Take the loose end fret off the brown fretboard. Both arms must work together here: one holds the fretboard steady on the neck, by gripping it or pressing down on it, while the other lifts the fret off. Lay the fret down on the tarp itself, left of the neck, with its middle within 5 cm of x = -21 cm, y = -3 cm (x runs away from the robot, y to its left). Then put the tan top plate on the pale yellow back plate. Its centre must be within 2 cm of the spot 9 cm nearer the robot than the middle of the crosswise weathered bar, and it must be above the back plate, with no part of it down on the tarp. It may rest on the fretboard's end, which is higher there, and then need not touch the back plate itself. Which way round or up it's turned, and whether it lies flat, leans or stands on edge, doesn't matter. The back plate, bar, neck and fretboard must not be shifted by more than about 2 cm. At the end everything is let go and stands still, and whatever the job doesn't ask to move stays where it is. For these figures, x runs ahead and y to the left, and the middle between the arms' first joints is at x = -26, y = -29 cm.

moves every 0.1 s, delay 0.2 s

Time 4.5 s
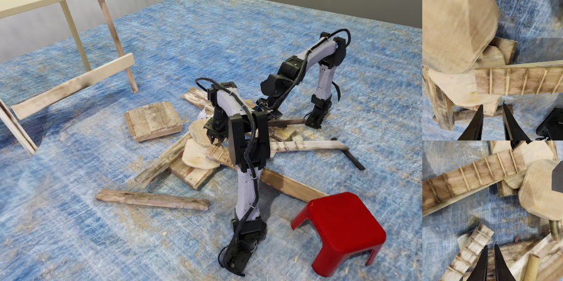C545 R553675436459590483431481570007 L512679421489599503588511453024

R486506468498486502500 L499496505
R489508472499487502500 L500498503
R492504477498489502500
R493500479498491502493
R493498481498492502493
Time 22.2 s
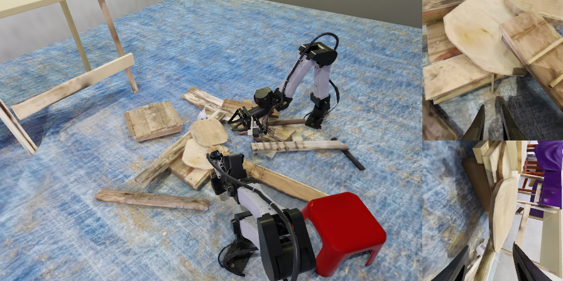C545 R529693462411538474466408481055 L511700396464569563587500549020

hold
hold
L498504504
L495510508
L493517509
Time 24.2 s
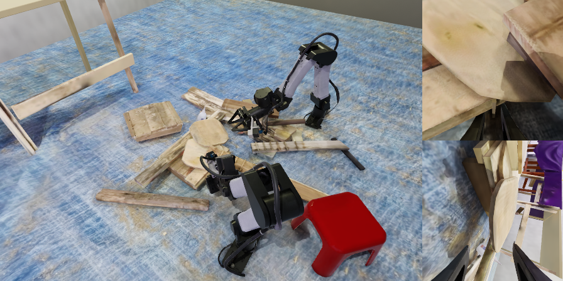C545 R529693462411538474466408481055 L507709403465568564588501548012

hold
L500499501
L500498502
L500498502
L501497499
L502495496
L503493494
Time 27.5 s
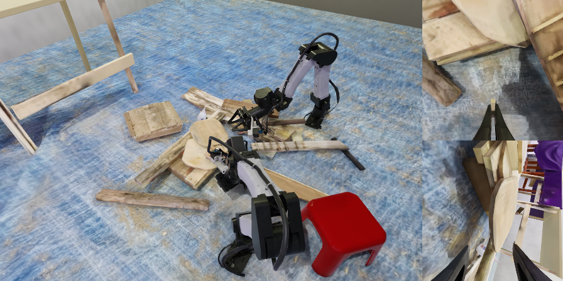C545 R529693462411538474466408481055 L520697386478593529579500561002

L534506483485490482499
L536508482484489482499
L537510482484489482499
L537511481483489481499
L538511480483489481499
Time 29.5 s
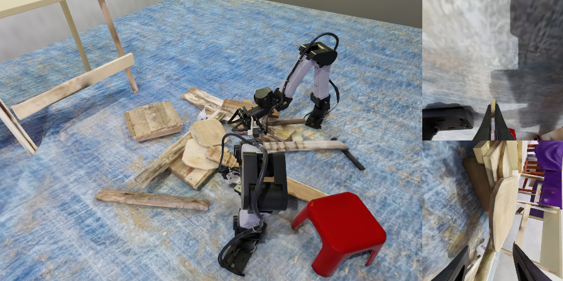C545 R529693462411538474466408481055 L544709376514599491563498578002

L503511483493500498499
L503510483493500498499
L503510483493500498499
L503510483493500498499
L503507486495500498499
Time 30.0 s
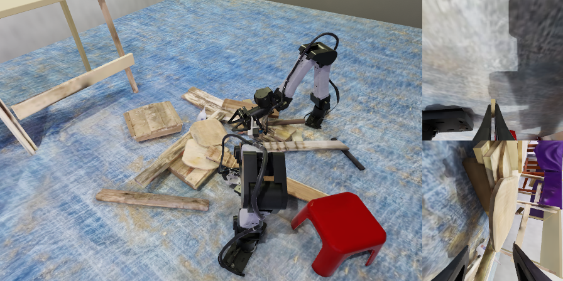C545 R529693462411538474466408481055 L544710375515598490563499578002

L502503492497500498499
L501501496
hold
hold
hold
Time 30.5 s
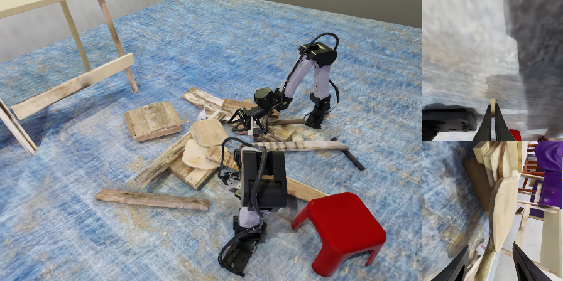C545 R529693462411538474466408481055 L545712372517598486563501578002

hold
hold
R497503499500499501500 L500501500500500500514
R495507499 L500500500500500501511
R493512498499498502500 L500497500500500500514
R492520498 L499494501500500500507
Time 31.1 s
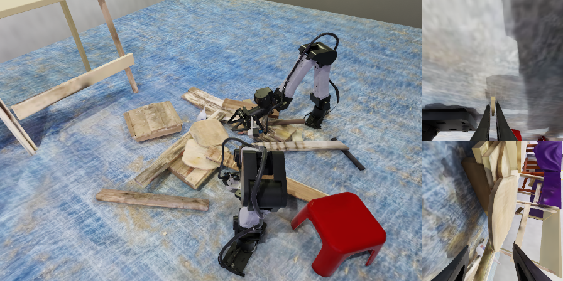C545 R528692462410536474468407482055 L545712372517598485563501578014

R491523499501498499500 L499483502501501501505
R490518498 L499473504503501501500
R488511497500498501500 L498460513507502501500
R487506496500498502500 L496452519510502501500
R487504496500498502500 L496453519509503502500
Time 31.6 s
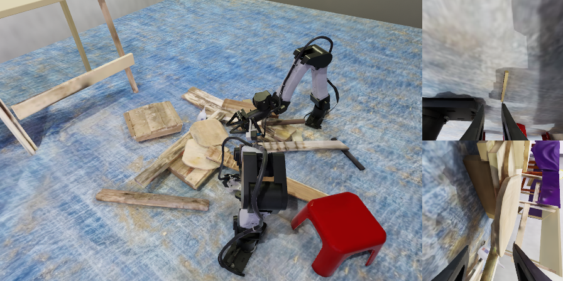C545 R526697462410535474469407483055 L545706368516597480563505577021

R487504496 L492453519511505503500
R487504496 L489453520512507504500
R487504496500498501500 L486452520514508505500
R487505496 L483453522515510507500
R487506496500498501500 L480454522516511508500
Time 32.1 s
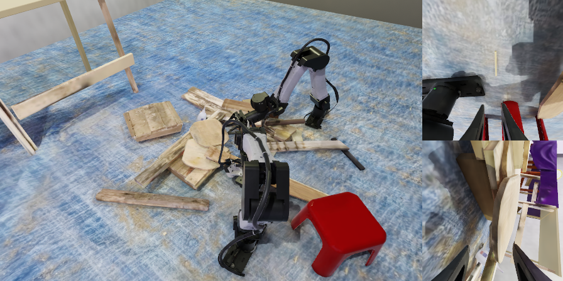C545 R523697461409533474471406484055 L543689372515598486568500573021

R487505497 L478455522516512508500
R488505497500498501500 L475456522516513509500
R487504497 L474457523516515509500
R487504496 L475459522515514509500
R487504496501498501500 L474462524515515509500
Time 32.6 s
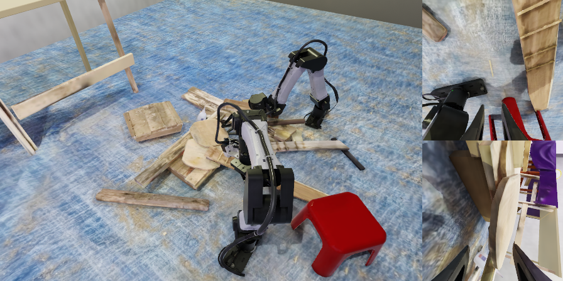C545 R520697460409532474472405484055 L536672381507600503578493562021

R487505496 L472465526514515510500
R488506496501498501500 L473469525512515510500
R488507497 L471472528512515510500
R488507497 L470473532513515510500
R487506497 L470474533514515509500
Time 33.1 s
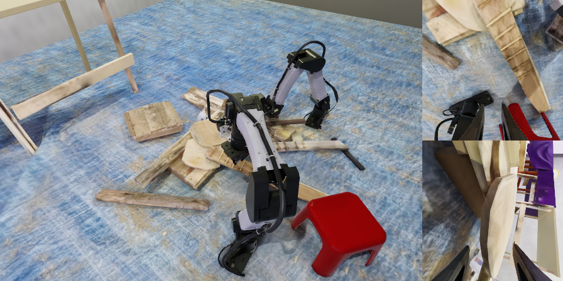C545 R518696459408530473473405485055 L527662390501599517588491547021

R489505497 L470476534513515509500
R492508498 L470476535513515509500
R494509499 L472477536513515509500
R495509499 L473477534513515508500
R495509499 L476477531513514507500
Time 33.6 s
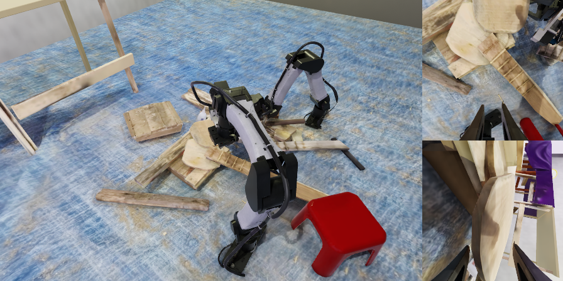C545 R516695459408529473474405485055 L516658402495595530594494534021

R494509499 L480478527511513506500
R496508499 L484480523510511505500
R498504499 L488481519509509504500
L490482516508507504500
L491482516508506504500
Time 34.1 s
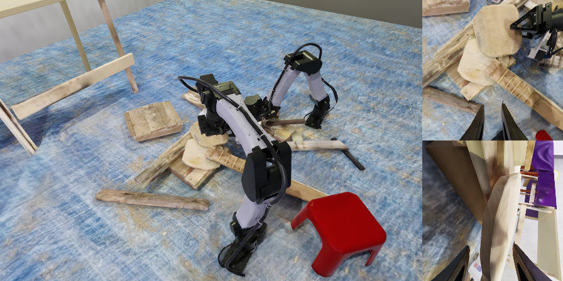C545 R515698458409530472473405483055 L508655412495592540598496520021

L490482515508505504500
L491483513507504503500
L491483512507503503500
L491483512507503503500
L491483512507503503500
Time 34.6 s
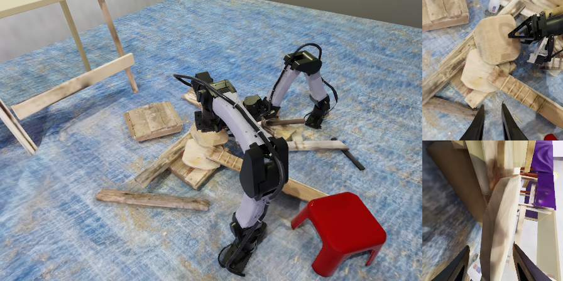C545 R515698458409530472474405483055 L506654415496590543599498514021

L493483511507502503500
L495484509506502502500
L496485507505501502500
L496485506505500502500
L496485505505500502500
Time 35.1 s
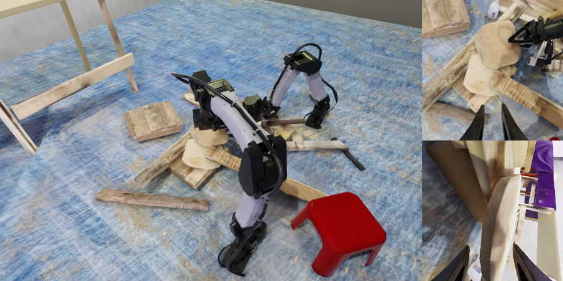C545 R515698458409530472474405483055 L504653417496589546599499512021

L496485505505500502500
L496488504504500501500
L498493502
L499497501
hold
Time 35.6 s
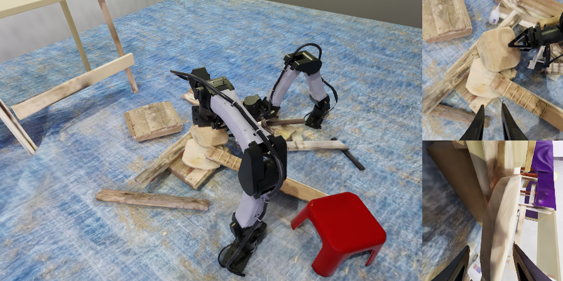C545 R515698458409530472474405483055 L503649418495587549599499512021

hold
R500496500499500501487
R500492500499500501487
R500488500499500503483
R500484500498500504489
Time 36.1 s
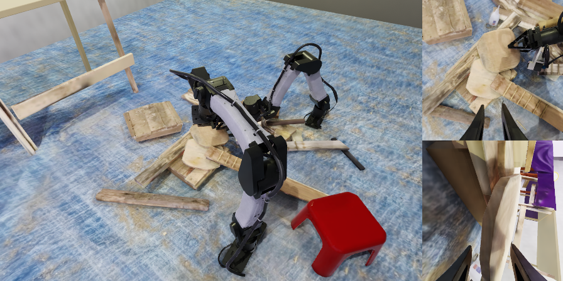C545 R515698458409530472474405483040 L503649418495587549599499511021

R500480500497500506487
R501478501497500507491
R501475501497500507491
R502475501497500507495
R504473501497500507492
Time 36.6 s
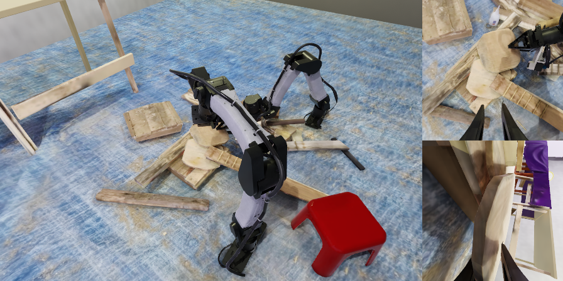C545 R514695458408526472478404485021 L503649418495587549599499511021

R505472501497500507494
R507474502497500505482
R509479502497500502485
R511486503497500498491
R511487503496501498492
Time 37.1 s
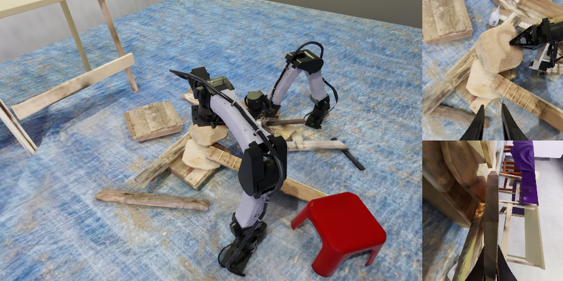C545 R513686458406517471486402488008 L503649418495587549599499511021

R510482503494501498492
R508478503493501499492
R507479502494501500492
R506480502495501502492
R505481501496500503492
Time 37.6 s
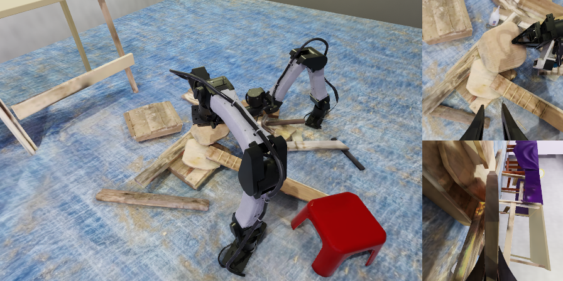C545 R515685458407521471480402491008 L503649418495587549599499511021

R505481501497500503492
R505481501497500503492
R505481502497500503492
R504483501497500503492
R503491501
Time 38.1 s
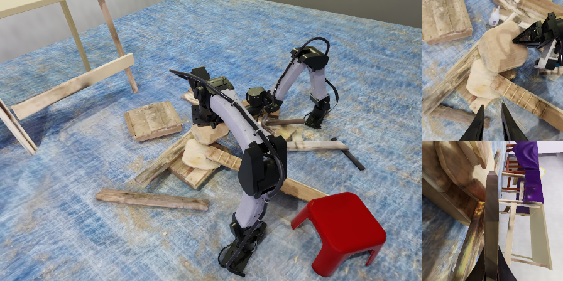C545 R515681459406519471482402493008 L503649418495587549599499511021

R502498500
hold
hold
hold
hold
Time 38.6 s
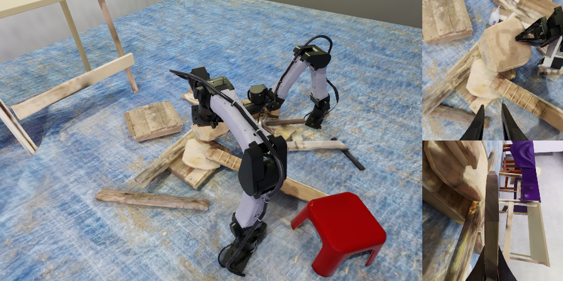C545 R516680459406519471482402494008 L503649418495587549599499511021

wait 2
R495499492500494500492
R490498484500488500492
R484497476500482500492
R479497469501478501492
R478507464502475500492
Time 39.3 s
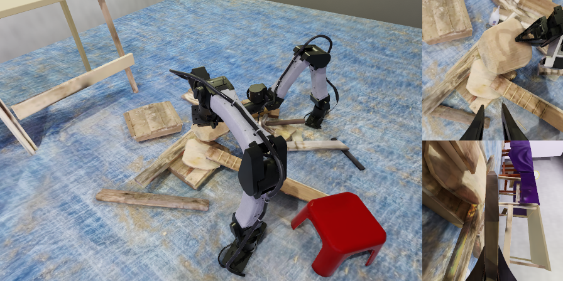C545 R514677456409517463484401495008 L503649418495587549599499511021

R478515461503473499492
R479518461503473499492
R482516463503475499492
R487515470502480500492
R491518477502484500492
